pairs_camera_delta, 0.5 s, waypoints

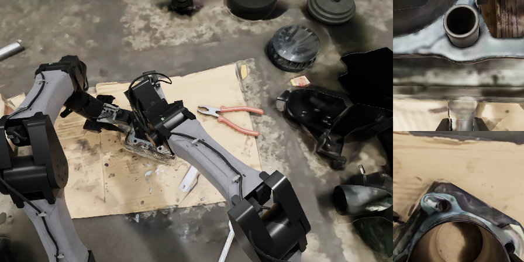R -101 -40 795, -17 -17 97, 97 -22 13, 81. L -214 -14 859, 52 40 76, -30 91 -28, 23. Camera 821, 0 -40 -91

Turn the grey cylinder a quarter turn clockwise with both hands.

R: position x=+5 y=-1 z=+4 rotation rx=+3.9 ry=+0.6 rz=-1.6 grip=-41 | L: position x=+12 y=-4 z=+11 rotation rx=+1.5 ry=+3.4 rz=-3.0 grip=-23
